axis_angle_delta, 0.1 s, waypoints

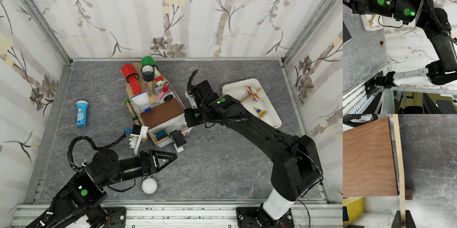R 355 -36 105, 26 37 -89, 33 -90 -28, 7. L 152 39 268, 28 -94 -18, -10 -21 97, 54. Camera 2 36 858, 45 0 -89, 0 -100 0

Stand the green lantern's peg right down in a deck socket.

right position: 3.4 3.8 0.4; rotation: 0.60 -0.73 -0.34 4.6; gripper: 0.0
left position: 0.0 0.0 0.0; rotation: -0.31 0.08 -0.95 0.1; gripper: 5.4
